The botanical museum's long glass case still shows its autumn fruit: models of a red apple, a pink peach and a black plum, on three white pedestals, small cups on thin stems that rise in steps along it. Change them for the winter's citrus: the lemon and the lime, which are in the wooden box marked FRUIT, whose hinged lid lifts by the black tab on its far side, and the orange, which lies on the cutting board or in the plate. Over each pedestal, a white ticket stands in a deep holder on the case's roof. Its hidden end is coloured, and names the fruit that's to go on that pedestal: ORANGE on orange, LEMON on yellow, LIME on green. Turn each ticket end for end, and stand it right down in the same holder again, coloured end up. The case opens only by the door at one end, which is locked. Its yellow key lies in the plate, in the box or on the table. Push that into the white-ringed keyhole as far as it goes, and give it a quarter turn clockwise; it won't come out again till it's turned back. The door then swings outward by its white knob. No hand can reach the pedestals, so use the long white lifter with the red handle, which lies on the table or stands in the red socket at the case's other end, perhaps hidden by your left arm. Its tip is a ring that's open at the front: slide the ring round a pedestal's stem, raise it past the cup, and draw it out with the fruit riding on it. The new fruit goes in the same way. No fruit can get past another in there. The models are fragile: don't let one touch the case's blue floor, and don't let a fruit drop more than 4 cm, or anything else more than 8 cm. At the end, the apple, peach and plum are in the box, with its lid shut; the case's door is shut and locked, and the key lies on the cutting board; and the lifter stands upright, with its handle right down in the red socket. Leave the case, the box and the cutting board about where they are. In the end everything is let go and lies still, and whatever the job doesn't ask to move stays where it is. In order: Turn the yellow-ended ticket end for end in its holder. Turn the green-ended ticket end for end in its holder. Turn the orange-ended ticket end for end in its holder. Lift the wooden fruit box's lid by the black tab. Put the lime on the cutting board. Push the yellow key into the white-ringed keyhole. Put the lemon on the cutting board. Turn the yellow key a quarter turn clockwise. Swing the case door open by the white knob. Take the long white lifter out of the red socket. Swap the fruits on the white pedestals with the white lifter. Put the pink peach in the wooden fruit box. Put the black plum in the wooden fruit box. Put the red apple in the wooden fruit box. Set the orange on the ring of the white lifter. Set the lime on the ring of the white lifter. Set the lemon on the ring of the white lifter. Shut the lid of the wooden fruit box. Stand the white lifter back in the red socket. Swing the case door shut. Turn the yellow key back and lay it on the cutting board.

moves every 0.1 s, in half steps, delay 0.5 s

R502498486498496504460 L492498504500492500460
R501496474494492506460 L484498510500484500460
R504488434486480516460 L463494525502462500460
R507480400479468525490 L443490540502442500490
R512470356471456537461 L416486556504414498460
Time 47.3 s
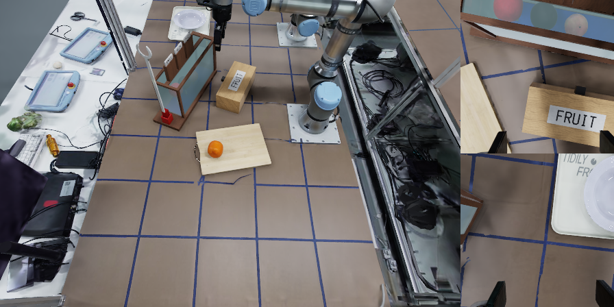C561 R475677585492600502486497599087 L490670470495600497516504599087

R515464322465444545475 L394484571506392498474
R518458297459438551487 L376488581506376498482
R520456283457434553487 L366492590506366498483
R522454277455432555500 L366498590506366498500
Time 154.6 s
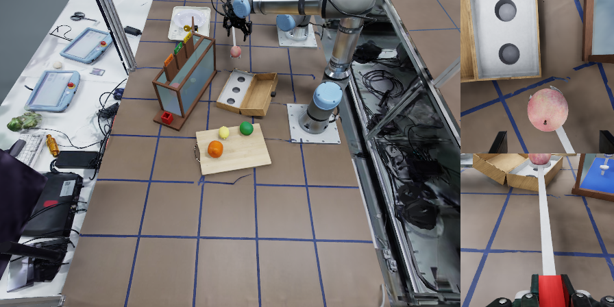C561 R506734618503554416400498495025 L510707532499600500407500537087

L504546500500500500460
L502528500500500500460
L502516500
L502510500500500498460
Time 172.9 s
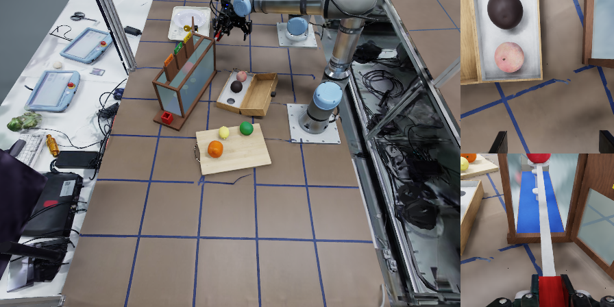C561 R483729571465555424409497541025 L510703531500600500407500537086

R579492684500496502490
R573494664500490500490
R559504616500472500490
R546512575500456500490
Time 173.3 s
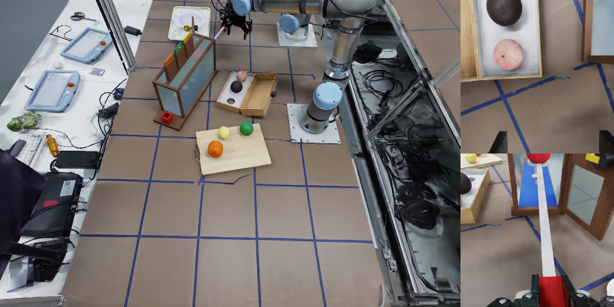C561 R492729593466555424408498540025 L510703532500600500407500537086

R526522515498440500490
R511528468498428500490
R503528450498434500490
R499524446498442500490
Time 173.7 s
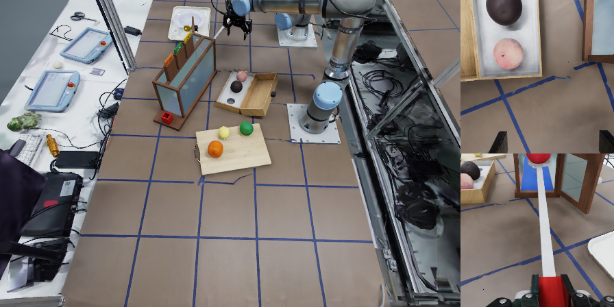C561 R502729619467555423408497538025 L511704532500600500407500537086

R499516460500460500490
R499510474500476500490
R500506486500486500490
R500502492500494500490
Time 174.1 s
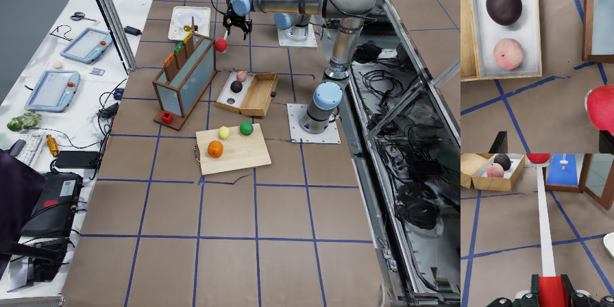C561 R506731624484555418402498517025 L511704532500600500407500537086

hold
hold
hold
hold
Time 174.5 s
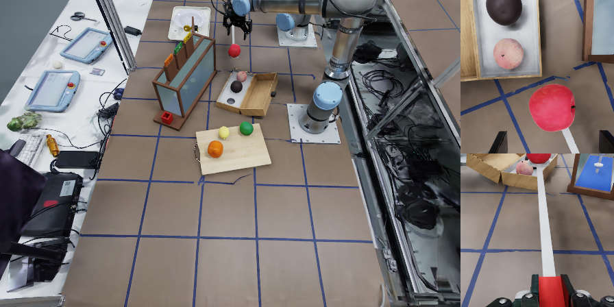C561 R506733619500555416400497498025 L511704532500600500407500537086

hold
hold
L500512498
L502526498
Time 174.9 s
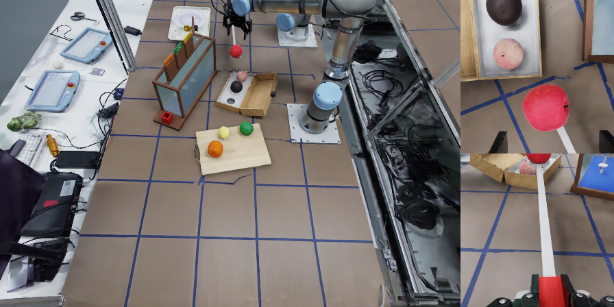C561 R506734618502555416400497496025 L511704532500600500407500537086

L502562498500502500500
L502594496
L502616496
L502624494
L502606496
L502586496
L502558498500500500460
L502538500500500500460
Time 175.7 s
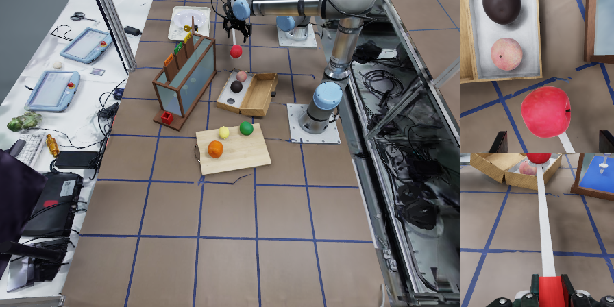C561 R506733618502555416400497496025 L511709532500600500407500537086

L502522500500500500460
L502514500
L500508500498500500460
L500506500498500500460
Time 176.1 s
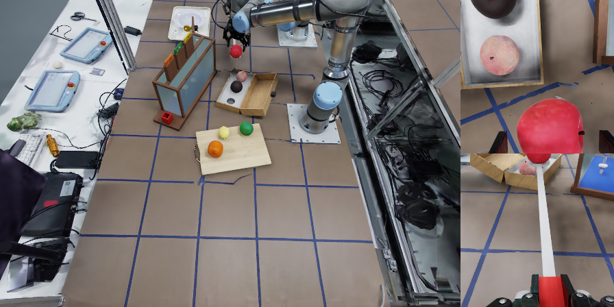C561 R506733618502555416400497496025 L511721531500600500407500537086

L500486502498500500460
L502464504500500500460
L500446488500500500460
L497434470
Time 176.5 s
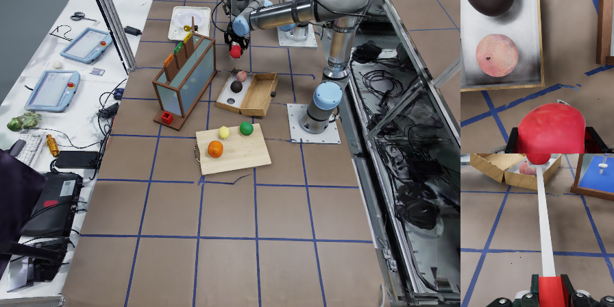C561 R506734618502555416400497496025 L511725531500600500407500537063

L492450420
L487474374500498500490
L483494328
L482508294500496500490
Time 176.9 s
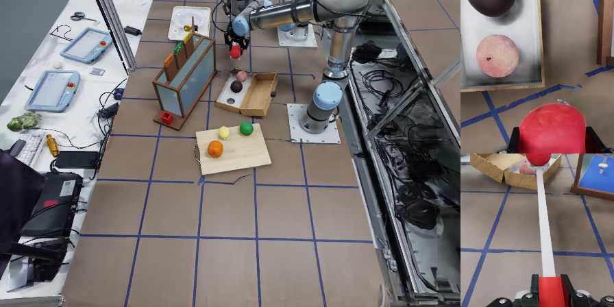C561 R506734618502555416400497496025 L511724531500600499407500537062

L480512276
L480512264502496500490
L479514262
L481516262502496500490
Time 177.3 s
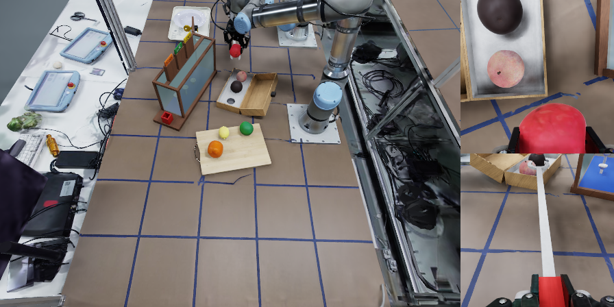C561 R506733618502555416400497496025 L510719523500600499407500537062

L484550298
L489584332
L495592386
L498590428
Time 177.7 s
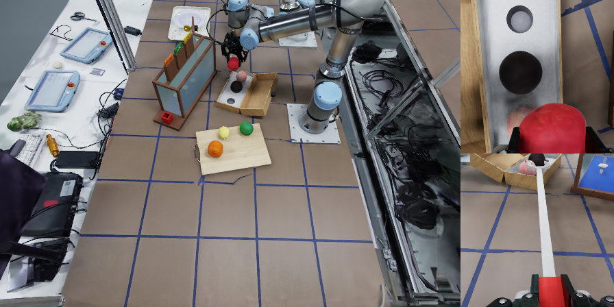C561 R506733618502555416400497496025 L507720497500600499407500536062

L501566460
L501542480
L502524490
L500510496
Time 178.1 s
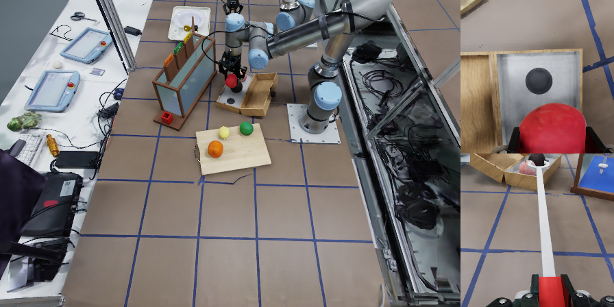C561 R506733618502555416400497496025 L505726472500600500406500535061

L500504498
hold
hold
L500496502
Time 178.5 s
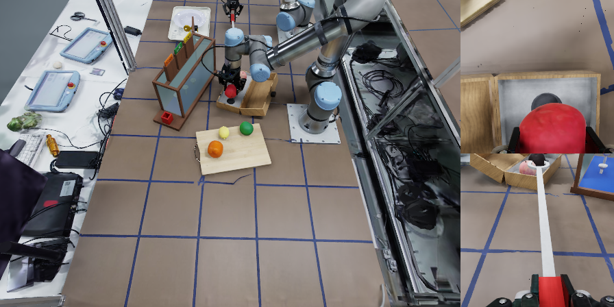C561 R506733618502555416400497496025 L505735466500600500406500534061

L500496502
L500496502
L498496500
L498496500
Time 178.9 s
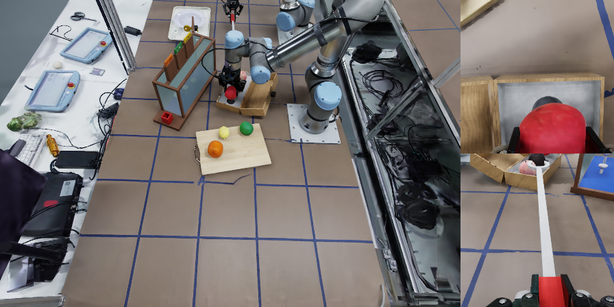C561 R506733618502555416400497496025 L505736465500600500406500534061

hold
hold
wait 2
L500512500
L500524500
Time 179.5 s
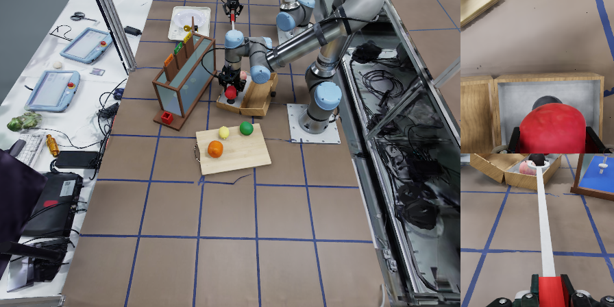C561 R506733618502555416400497496025 L505736465500600500406500534061

L500540500
L502556500498498500490
L502554500
L502548500
L504534500
L504522500
L504512500500500500525
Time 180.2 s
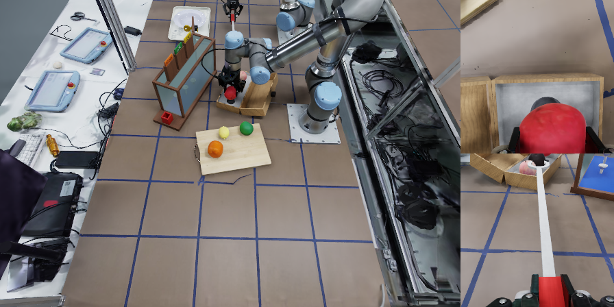C561 R506733618502555416400497496025 L505737465500600500406500534061

L504508500500500500526
L504506502502500498525
L504506502502500498525
L502488502500500498519
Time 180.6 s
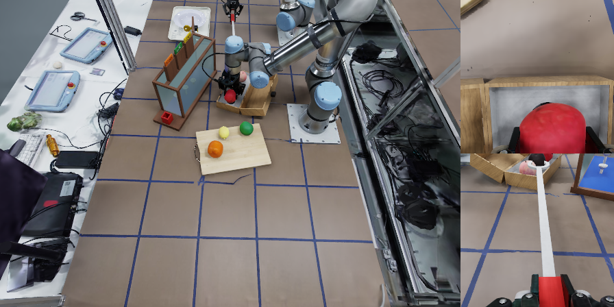C561 R506733618502555416400497496025 L505743465499600500406499534061

L502472500
L502430504
L502394508
L498382488
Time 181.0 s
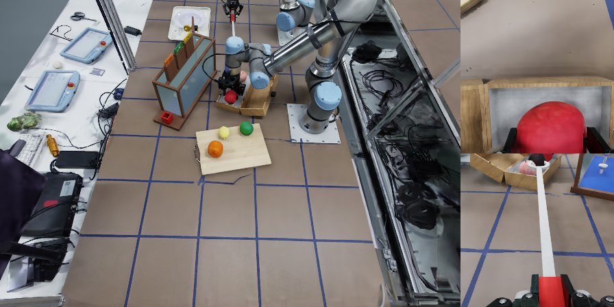C561 R506733618502555416400497496025 L505743465499600499406499534075

L493380466500498500500
L482410416500494500500
L473438373500490500500
L465458335500488500500
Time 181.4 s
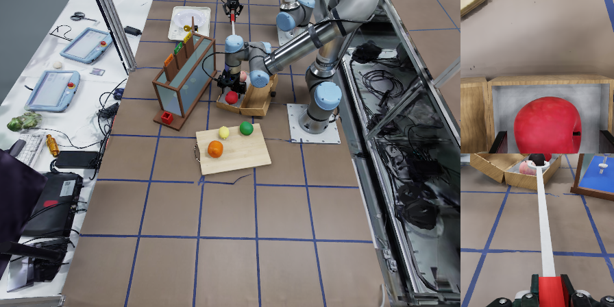C561 R506733618502555416400497496025 L505740465500600500406500534086

L459466311500486500500
L456474295500484500500
L454476287500484502500
L454486281500482500500
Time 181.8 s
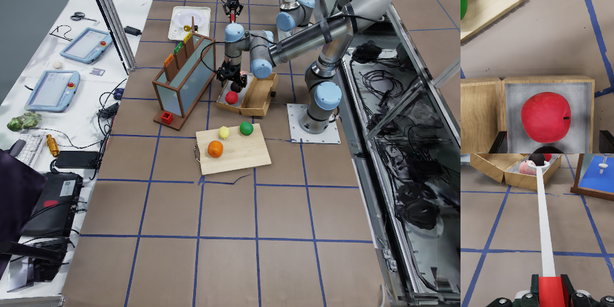C561 R506733618502555416400497496025 L504727462500600500406500533086

L454494279500482500500
L454504277500482500500
L456512279500482500500
L458516295500484500500
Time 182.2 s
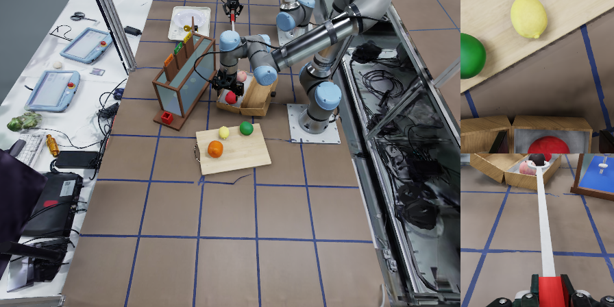C561 R506733618502555416400497496025 L499722440500600499404500527086

L461518311500486500500
L470516349500488500500
L477514385500492500500
L486510424
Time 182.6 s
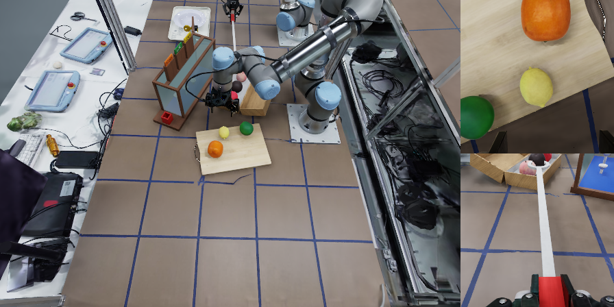C561 R506733618502555416400497496025 L493721414500600499402500520086

L491506454
L495504476
L498502488
L498502494
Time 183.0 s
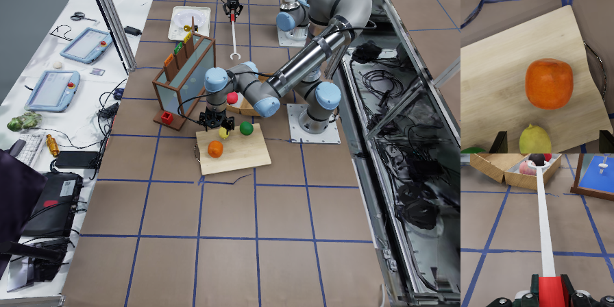C561 R506733618502555416400497496025 L489723392500600499401500514086

L498502496
hold
hold
hold
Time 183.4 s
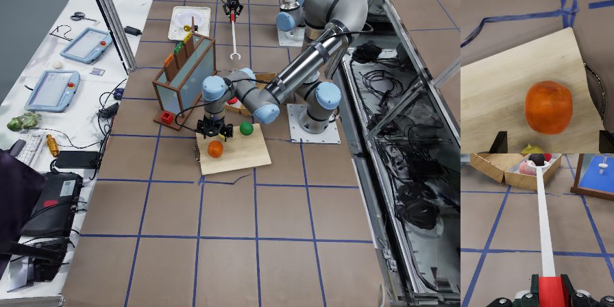C561 R506733618502555416400497496025 L488724385500600499401500512086

hold
hold
L500512500
L500526500
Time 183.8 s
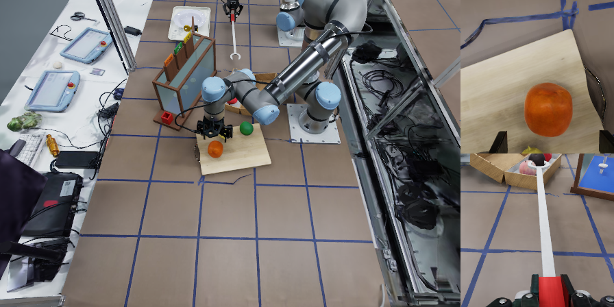C561 R506733618502555416400497496025 L487724384500600499401500512086

L500562502
L502594502
L502612502
L502622504
L502604504
L502582504
L502556504502498500460
L502534504502498500460
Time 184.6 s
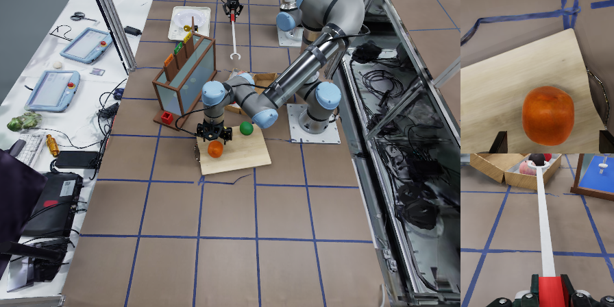C561 R506733618502555416400497496025 L487730384500600499401500512086

L502520502502498500460
L502510502
L502506502500500500460
L502506502500500500460
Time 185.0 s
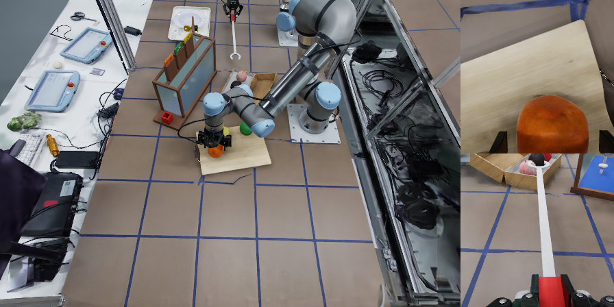C561 R506733618502555416400497496025 L487742384500600499401500512086

L502488502500500500460
L502470502500500498460
L502418496
L500368490
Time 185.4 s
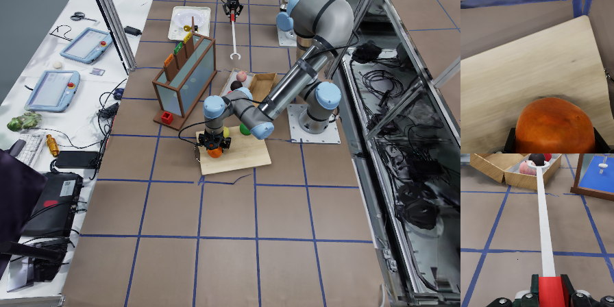C561 R506733618502555416400497496025 L487745384499600500401499512067

L505344520
L511336554500502500490
L521372611500506500490
L528410661500508500490
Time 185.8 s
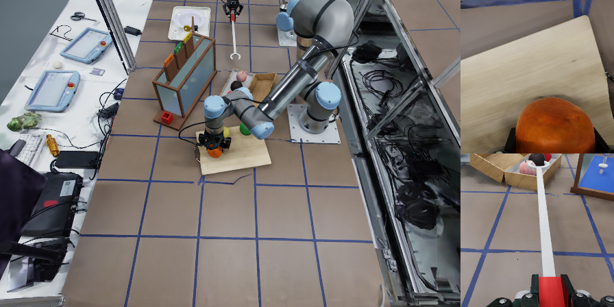C561 R506733618502555416400497496025 L487744384499600500401499512067

L533446697500510500490
L538472719500512500490
L540482729500512500490
L542488733500512500490
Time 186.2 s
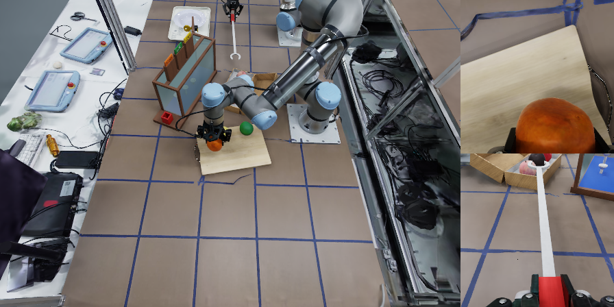C561 R506733618502555416400497496025 L487728386500600500401500512067

L542488735500512500490
L542488735500512500490
L544488735500512500490
L544488735500512500490
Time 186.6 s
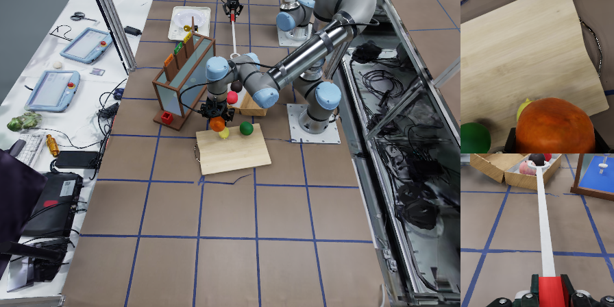C561 R506733618502555416400497496025 L490720407500600500401500516067

L544488735500512500490
L544488735500512500490
L544488737500512500490
L542488737500512500490
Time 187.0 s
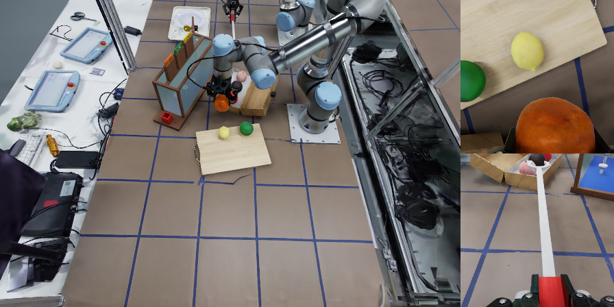C561 R506733618502555416400497496025 L494718432500600500402500520067

L542490737500512500490
L542490735500512500490
L542490735498512500490
L542488735498512498490
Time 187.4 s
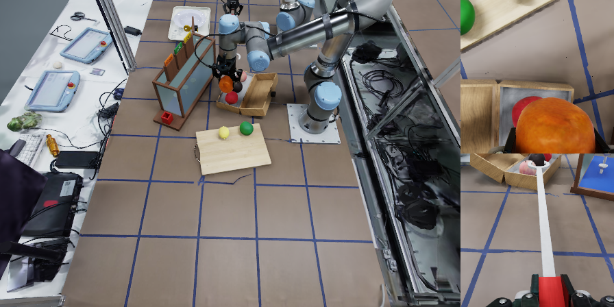C561 R506733618502555416400497496025 L499717464499600500403499526066

L540490721498510498490
L538490707500510498490
L531492665500508500490
L525494627
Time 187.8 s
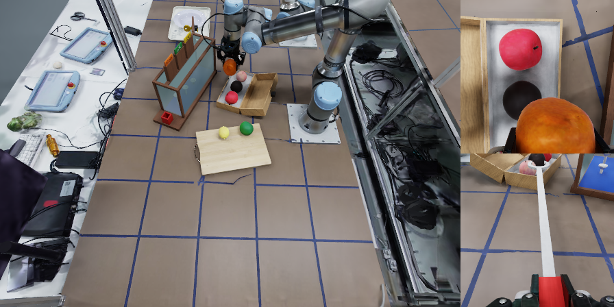C561 R506733618502555416400497496025 L503716489499600500405499530066

L518496584
L513498550
L509500526
L504500512
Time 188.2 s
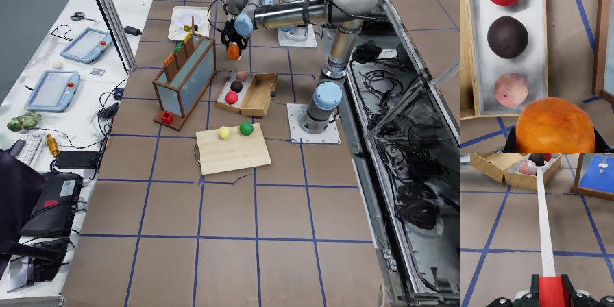C561 R506733618502555416400497496025 L508714519500600500406500535066

L504500506
hold
hold
hold
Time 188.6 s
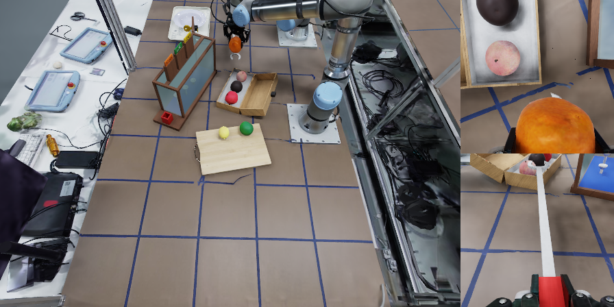C561 R506733618502555416400497496025 L510714531499600500407499537066

hold
hold
hold
L498516498
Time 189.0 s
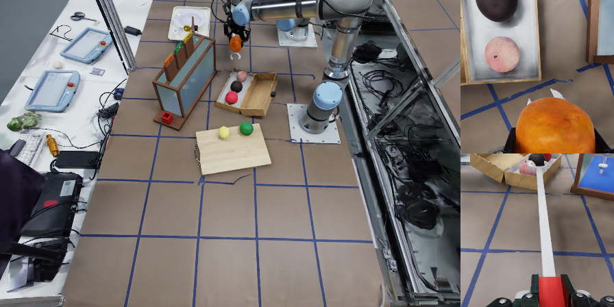C561 R506733618502555416400497496025 L510714532499600500407499537066

L498534496
L498560496
L498580494
L498576494
L498566496
L500546498
L500528498
L500516498500500500520
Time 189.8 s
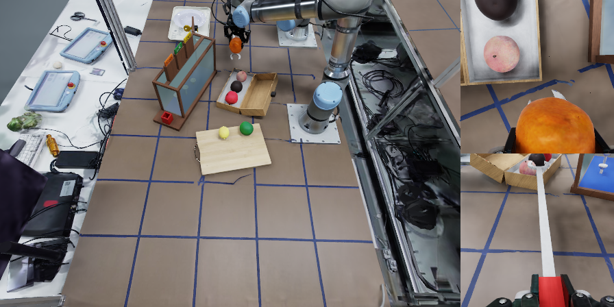C561 R506733618502555416400497496025 L510717532499600500407500537066

L500506498500500500520
L500502498500500498520
L498500498500500498520
L498482500500500500514
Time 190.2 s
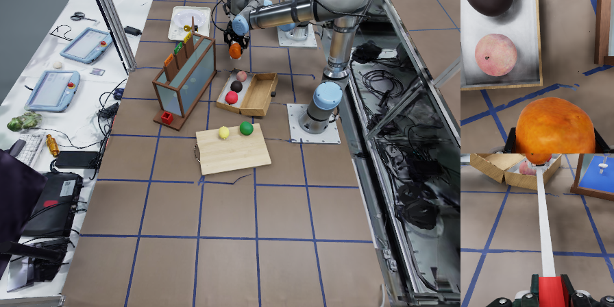C561 R506733618502555416400497496025 L510725531499600500407500537066

L498464500
L498424500
L500388498
R500496508498506500490 L501380480
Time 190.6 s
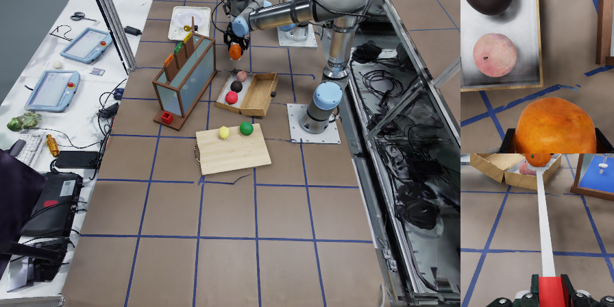C561 R506733618502555416400497496025 L510726531499600500407500537072

R500490516498514500490 L505384462
R499476540496530500490 L512424412
R502464562496546500490 L516464368
R496462558496560500490 L521494325
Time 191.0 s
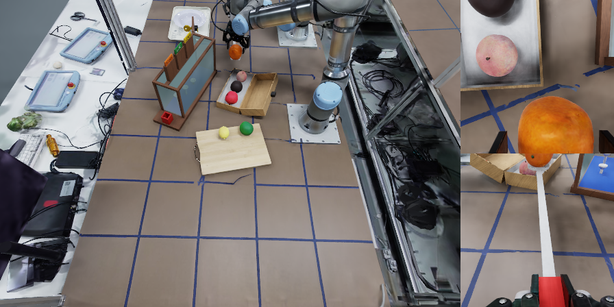C561 R506733618502555416400497496025 L510723531500600500407500537086

R489466550496568500490 L526512297
R485478524496562500490 L528518281
R484488504498552500490 L530522273
R488494496498536500490 L532524269
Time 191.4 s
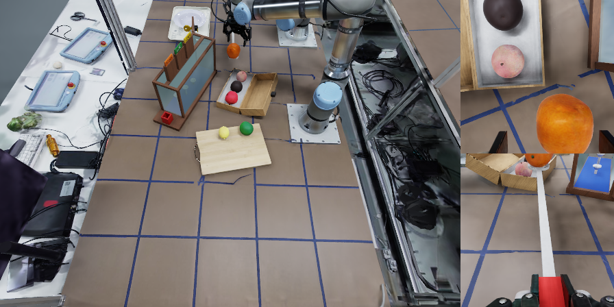C561 R506732620497554416400497502025 L511710527500600500407500537086

R492498494500522500490 L534528267
R496500496500512500490 L534530267
L534534267
L534536269
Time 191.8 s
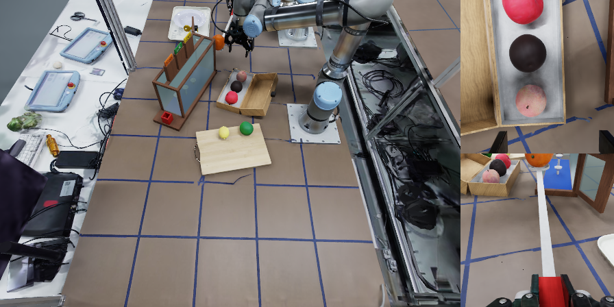C561 R505729625478553418403498524025 L513710507500600500407500537086

L532538269
L532542271
L532544271
L530542285
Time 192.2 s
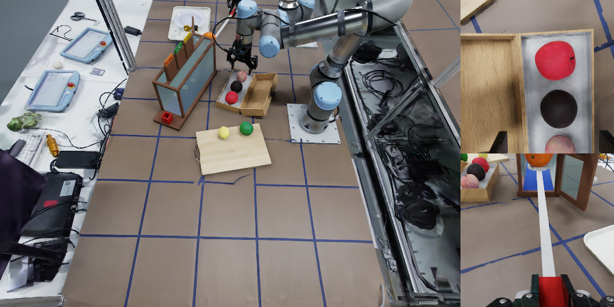C561 R504728625467552422407498538025 L516713479500600500407500537086

L529540299
L524532339
L519524375
L514516420
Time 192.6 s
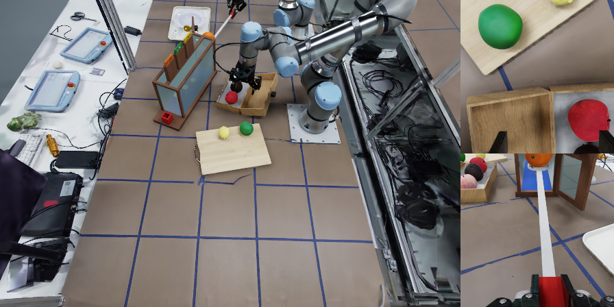C561 R503728625466553422408498539025 L520718447500600500407500537086

L509510452
L505506476
L502502488
L500500494
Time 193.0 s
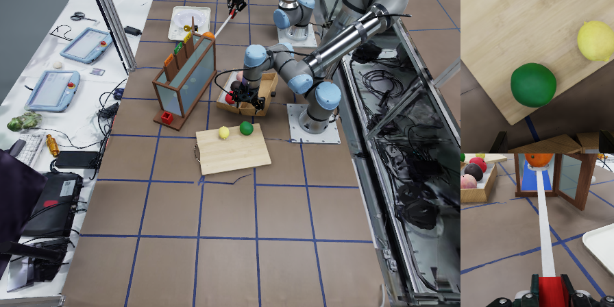C561 R503728625466553422408498539025 L523723423500600500407500537086

hold
hold
hold
hold
